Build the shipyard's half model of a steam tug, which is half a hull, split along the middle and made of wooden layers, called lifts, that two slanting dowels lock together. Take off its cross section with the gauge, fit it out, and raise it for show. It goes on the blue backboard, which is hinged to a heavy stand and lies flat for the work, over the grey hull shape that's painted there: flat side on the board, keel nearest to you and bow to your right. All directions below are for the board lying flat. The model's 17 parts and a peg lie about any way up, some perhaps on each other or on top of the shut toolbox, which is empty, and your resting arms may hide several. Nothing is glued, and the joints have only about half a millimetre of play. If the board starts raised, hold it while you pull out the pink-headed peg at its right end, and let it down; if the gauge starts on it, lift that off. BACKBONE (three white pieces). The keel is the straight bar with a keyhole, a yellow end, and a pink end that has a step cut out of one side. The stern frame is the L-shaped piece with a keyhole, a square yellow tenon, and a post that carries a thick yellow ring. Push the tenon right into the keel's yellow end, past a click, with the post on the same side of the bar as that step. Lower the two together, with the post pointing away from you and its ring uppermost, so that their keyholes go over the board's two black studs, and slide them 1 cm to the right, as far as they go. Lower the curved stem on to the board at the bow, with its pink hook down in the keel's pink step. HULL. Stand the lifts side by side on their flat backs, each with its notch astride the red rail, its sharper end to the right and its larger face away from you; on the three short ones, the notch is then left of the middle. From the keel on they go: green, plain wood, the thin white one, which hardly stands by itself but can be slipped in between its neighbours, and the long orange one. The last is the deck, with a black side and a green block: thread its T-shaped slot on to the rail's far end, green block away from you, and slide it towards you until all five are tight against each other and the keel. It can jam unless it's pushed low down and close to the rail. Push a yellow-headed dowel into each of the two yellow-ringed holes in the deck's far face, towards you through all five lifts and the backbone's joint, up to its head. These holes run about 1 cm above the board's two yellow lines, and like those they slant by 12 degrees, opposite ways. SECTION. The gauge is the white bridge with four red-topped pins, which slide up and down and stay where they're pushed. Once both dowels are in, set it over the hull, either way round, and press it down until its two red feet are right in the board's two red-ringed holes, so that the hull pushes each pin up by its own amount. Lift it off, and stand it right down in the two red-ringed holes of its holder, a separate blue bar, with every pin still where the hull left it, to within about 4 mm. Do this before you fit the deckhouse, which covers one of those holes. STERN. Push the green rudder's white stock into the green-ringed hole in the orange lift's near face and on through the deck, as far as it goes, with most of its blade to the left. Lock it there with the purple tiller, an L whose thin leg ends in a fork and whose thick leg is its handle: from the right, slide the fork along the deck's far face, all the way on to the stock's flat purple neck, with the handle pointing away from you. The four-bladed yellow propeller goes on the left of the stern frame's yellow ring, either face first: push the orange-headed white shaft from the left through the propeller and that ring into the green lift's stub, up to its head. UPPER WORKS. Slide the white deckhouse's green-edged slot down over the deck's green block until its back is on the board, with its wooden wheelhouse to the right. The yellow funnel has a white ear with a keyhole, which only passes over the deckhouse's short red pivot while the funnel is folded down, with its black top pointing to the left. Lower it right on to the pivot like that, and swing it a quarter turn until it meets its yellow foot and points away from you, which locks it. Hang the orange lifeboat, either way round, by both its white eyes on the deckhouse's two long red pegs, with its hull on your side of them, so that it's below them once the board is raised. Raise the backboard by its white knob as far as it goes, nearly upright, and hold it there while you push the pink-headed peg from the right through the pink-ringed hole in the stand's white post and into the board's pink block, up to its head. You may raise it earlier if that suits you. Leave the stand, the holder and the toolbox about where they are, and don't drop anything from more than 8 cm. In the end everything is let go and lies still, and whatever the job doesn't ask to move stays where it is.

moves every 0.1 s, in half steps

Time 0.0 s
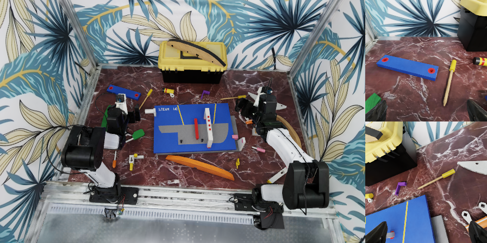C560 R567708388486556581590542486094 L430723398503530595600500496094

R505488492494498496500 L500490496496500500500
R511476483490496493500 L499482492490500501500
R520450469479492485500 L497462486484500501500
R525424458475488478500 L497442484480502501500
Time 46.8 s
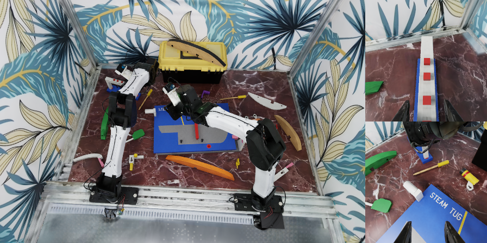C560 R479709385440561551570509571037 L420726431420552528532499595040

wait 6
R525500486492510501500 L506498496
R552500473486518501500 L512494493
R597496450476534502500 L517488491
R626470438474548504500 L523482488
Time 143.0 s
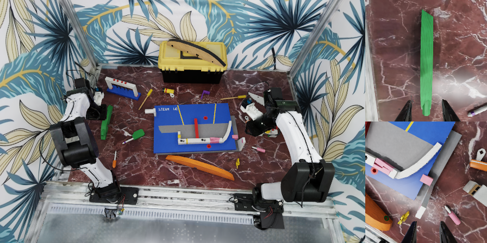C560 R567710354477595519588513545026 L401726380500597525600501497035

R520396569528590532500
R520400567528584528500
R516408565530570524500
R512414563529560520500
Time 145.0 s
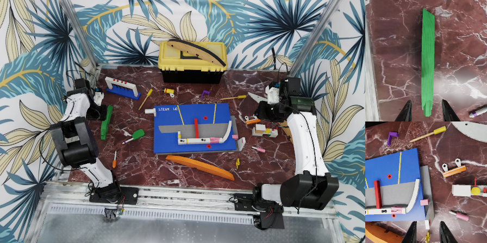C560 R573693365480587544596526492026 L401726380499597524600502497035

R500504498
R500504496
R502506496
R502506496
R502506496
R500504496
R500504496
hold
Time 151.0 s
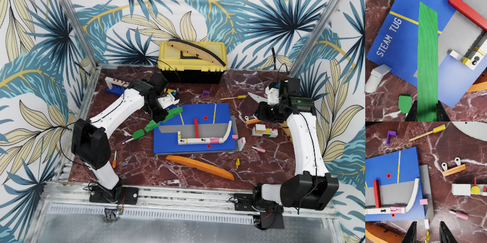C560 R573693364481588544596525492026 L477711371522596514555500416020

L649486474504558502490
L651484474504560500490
L649488474502560500490
L648492470500562502490
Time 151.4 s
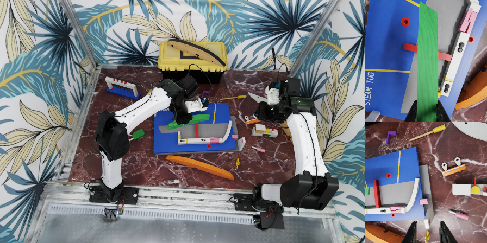C560 R573693364481588544596525492026 L504710367526596508525501403020

L605508475500546502490
L559524478498532502490
L521534483498520502490
L518536495500514502490
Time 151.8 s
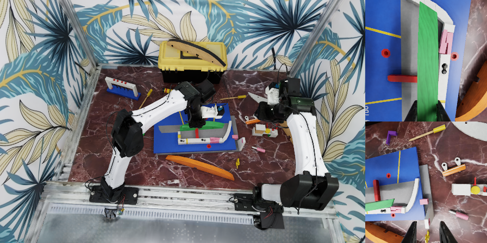C560 R573693364481588544596525492026 L515714364526597503508501400020

L516536499500510500490
L512532501500506500490
L508524497
L508516499
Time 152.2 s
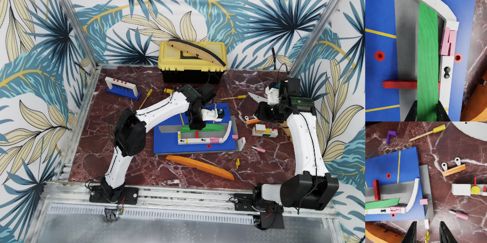C560 R573693364481588544596525492026 L516719364525597502506500400020

L510516499
L508516499
L508518499
L506518498
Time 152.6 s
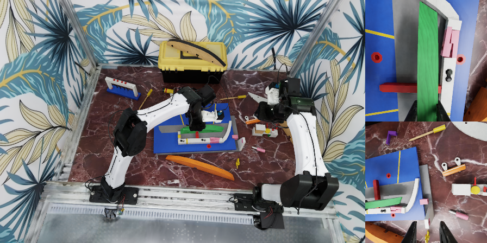C560 R573693364481588544596525492026 L516722364525597502506500400020

L508520497
L508522499
L508516499
L508508499
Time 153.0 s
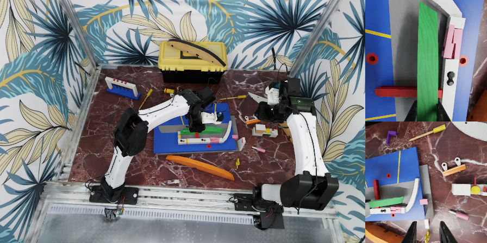C560 R573693364481588544596525492026 L516725364525597502506500400020

L506504500
L506502498
L504502498
L504502496
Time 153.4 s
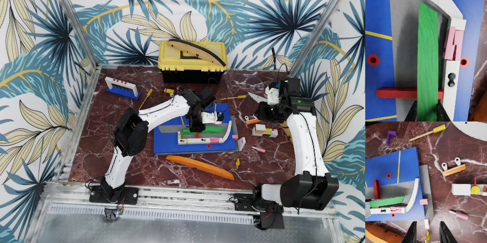C560 R573693364481588544596525492026 L517725364526597502506501400020

L504502496
L502502498
hold
hold
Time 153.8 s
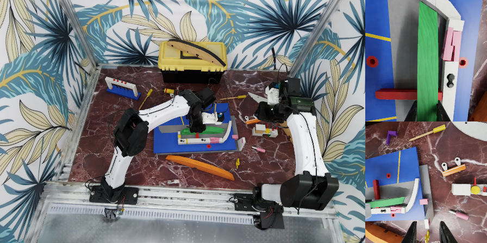C560 R573693364481588544596525492026 L517725364526597502505501400020

hold
L498506500
L496512500498500498490
L494512500
L496506502
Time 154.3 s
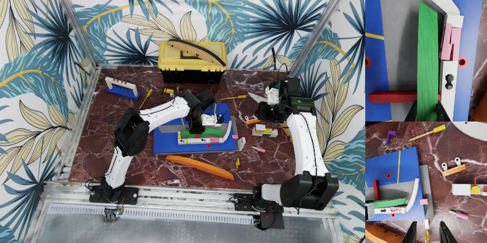C560 R573693364481588544596525492026 L516728363525597500504499400020

L500496506
L502492506
L500492506
L498492506
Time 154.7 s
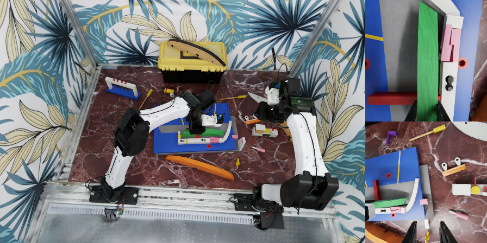C560 R573693364481588544596525492026 L517728363526597501504499400020

L498492504
L498492502
L498492502
L500492502
L500492502
L498494502
L498492502
L500494502
L500494502
L500494502
L500494502
L500494502
L500494502
L500494500
L500494500
L500494500
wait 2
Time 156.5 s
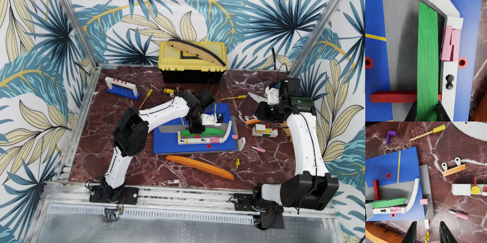C560 R573693364481588544596525492026 L517727363527596501504500400020

hold
L500508500
L500514500
L500520500
L500528500
L502532496
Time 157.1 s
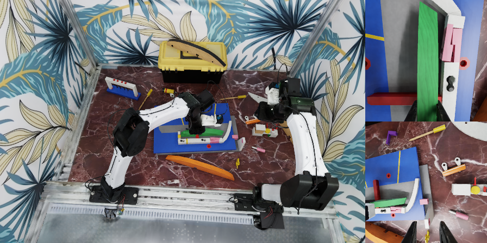C560 R573693364481588544596525492026 L517729363527596501504500400020

L504534494
L505528484
L504518476
L502512470496500500490
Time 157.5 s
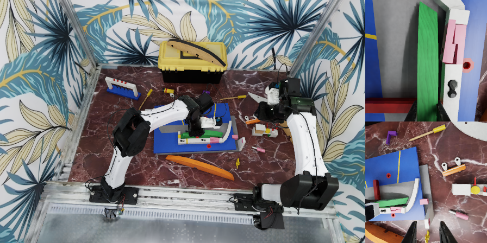C560 R573693364481588544596525492026 L517732362528596501504500400020

L500508462492502503490
L499508458488502505490
L497512454484504505490
L497512458486502505490
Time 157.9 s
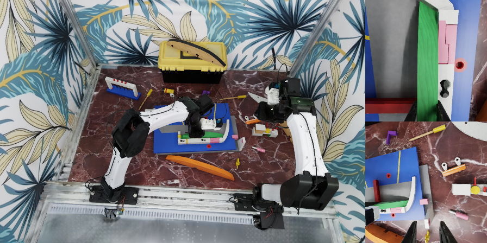C560 R573693364481588544596525492026 L517732361528596500504499400020

L497512460486502505490
L498510470490502505490
L499508478492502505490
L499508484494500502490
L499508484494500502490
L497508490496500504490
L498506496500500502490
L498506500502498502490
L500504502
L500504502
L500504500
hold
L500504500
L500504500
L500504500
L500504500
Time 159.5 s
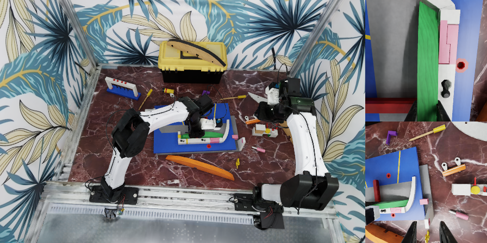C560 R573693364481588544596525492026 L517732361528596501504500400020

L500504500
hold
L500504498
L500504498
L500504498
L500504498
L500504498
L500504498
L500504498
L500504498
L500504498
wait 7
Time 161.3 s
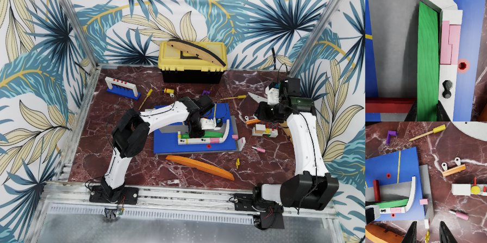C560 R573693364481588544596525492026 L517732361527596502505500400020

R500500502500500500511 L498502498500500502516
R500500500500500500511 L498502498500500500516
R500500500500500500506 L498502498500500502514
hold
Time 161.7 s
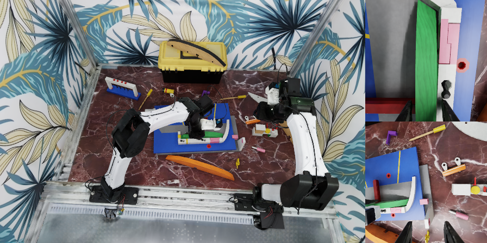C560 R573693364481588544596525492036 L516733361527596501505500400034

hold
hold
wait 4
R523514509492494495500 L496482500
R545530515481486491500 L492466501
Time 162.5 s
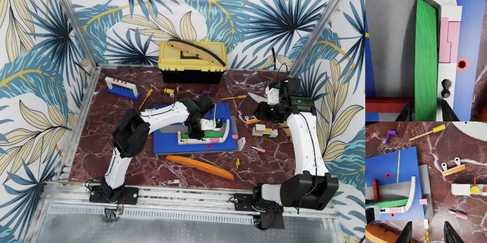C560 R574694364481589542597524492036 L516732360526597501505500400034

R584556527467476482500 L484440501
R604574531457466479500 L476416504500498496500
R616584529450456475500 L435406512501474490500
R620584522448452473500 L397402519501450484500
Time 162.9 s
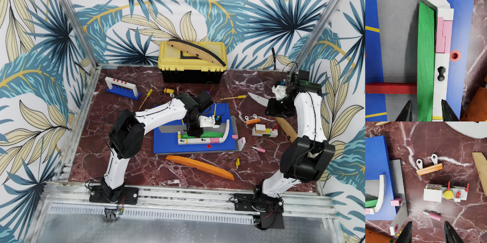C560 R592705372486597521599514498036 L512724360526596503510500400034

R621582518446448471500 L361412527499428480500
R621582514442448472500 L356424531496416476500
R613576507444452476500 L364436531496414476500
R604572497444456478500 L370442530496414474500
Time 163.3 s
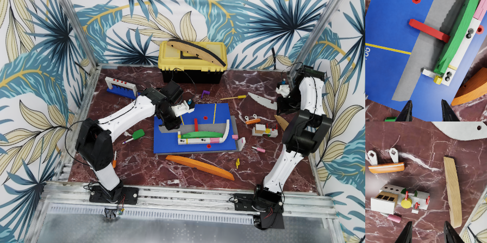C560 R612718380498600497599502516036 L487712365530594515549498413034

R585556486449462481500 L372440532498412472500
R569544486455468485500 L370440530498412472500
R547530479463476490500 L370440528498414472500
R530522474470482496500 L369444524496414474500
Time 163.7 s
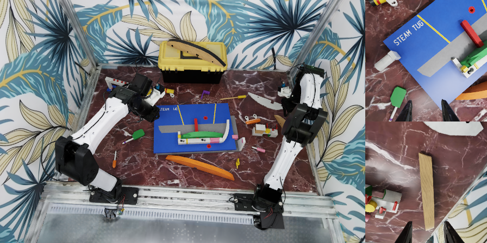C560 R623724382508598484596497529036 L464702371531590531583491445034

R514514471474488500500 L377452518494422476500
R506512474480492501500 L388460511493430478500
R498512476482494503500 L412466508495444480500
R497514478484496503500 L428464507497454482500
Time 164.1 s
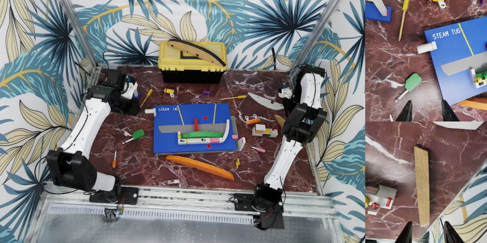C560 R624724381510598481595496531036 L446698374525589538596482479034

R497514478484496503500 L454464507501468486500
R497514480484496503500 L468466506503476490500
R497514482486496505500 L486474503505488492500
R497510490490498503500 L492478501506492494500
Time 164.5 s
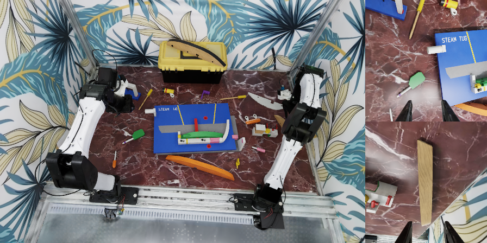C560 R624726379509597476594499533036 L441696374523589539597479491034

R498502494 L496480502506496496500
R498496494 L496480502508498495500
R497494492 L496480502508498495500
R495496492 L498480504508498495500
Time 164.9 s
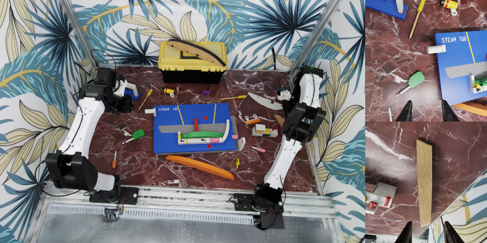C560 R624726379510596475594499533036 L441695374524589540597478492034

R495496492 L498482504508498497500
R495496492 L500488504
R495496492 L500494504
R495496492 L500496506
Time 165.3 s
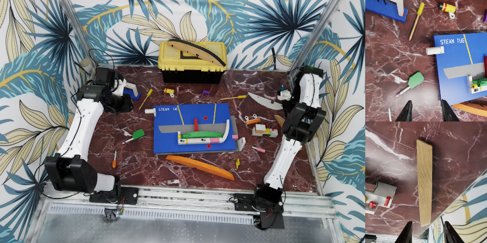C560 R624726379510596475594499533036 L440693374524588541597477492034

R495496492 L498498506
R497496492 L498498504
R497496492 L500500504
R497496492
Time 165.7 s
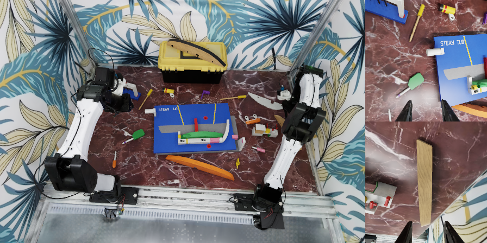C560 R624726379510596475594499533036 L440693374524587542597477492034

R495496492
R495496492
R495496492
R497496492
R497498492
R495496492
R495498492
R495496492
R497498492
R497496492
R497498492
R499518486
R501534482500500502500
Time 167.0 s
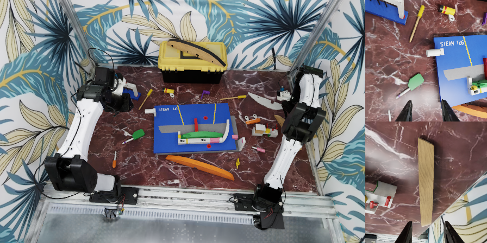C560 R624728377508596472594502533036 L440693375524587543597477492034

R503542484
R514536507514500497500
R524528535526500492500
R527528550531498488500
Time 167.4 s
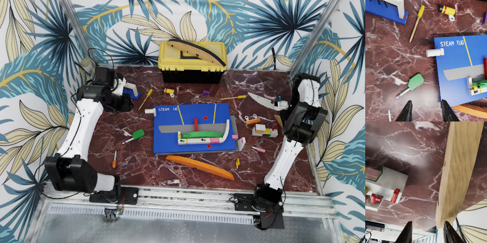C560 R621732368503592461594510531036 L440693375524587543597477492034

R530526560533498488500
R532526562535498486500
R532530562533498488500
R532536560533498488500
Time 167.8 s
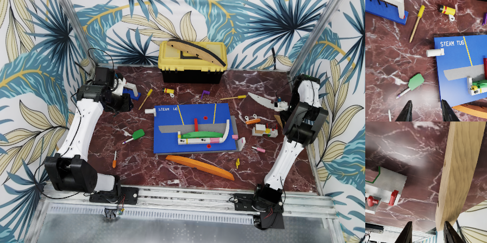C560 R621733368504593462594509531036 L440693375524587543597477492034

R532540558531498488500
R530540558531498488500
R530540558529498488500
R530540558527498490500
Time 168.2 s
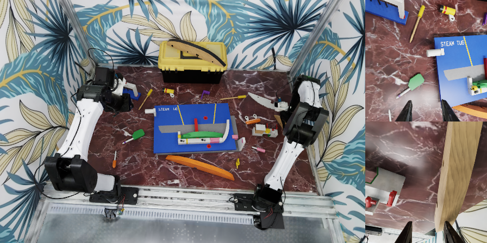C560 R622733368505593464595508532036 L440693375524587543597477492034

R530540558527498490500
R530538558527498490500
R528538558527498490500
R526538558527498490500
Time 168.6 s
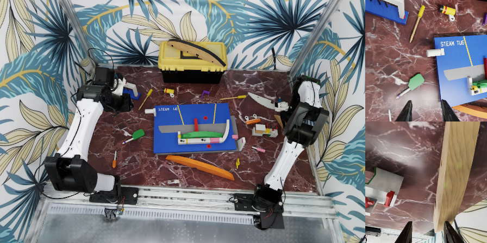C560 R622734368505593464594507532036 L440693375524587543597477492034

R526538558526500492500
R526536558526500492500
R526536558526500492500
R522508565526500492500
R519480571526500492500
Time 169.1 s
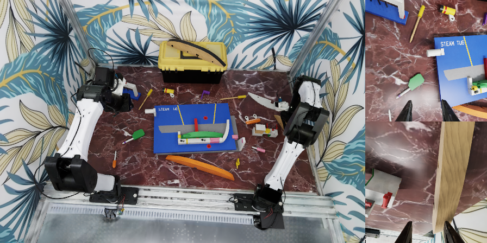C560 R623734369505594466595506532036 L440693375524587543597477492034

R513450573524498492500
R508426566522500493500
R505444546516500493500
R495472522506500498500
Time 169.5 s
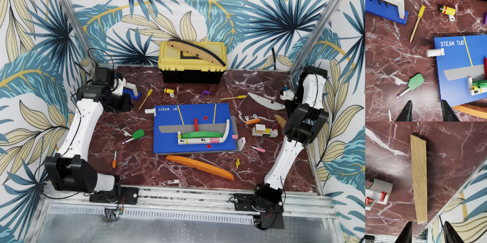C560 R626725379510597478595498532036 L440693375524587543597477492034

R486496497
R486502495492500503500
R488496497
R490494499
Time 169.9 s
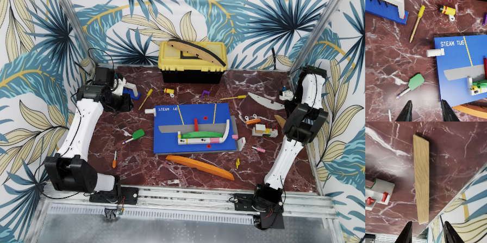C560 R626725379509597476594499533036 L440693375524587543597477492034

R492492497
R493494492
R495498488
R495500486494502502500
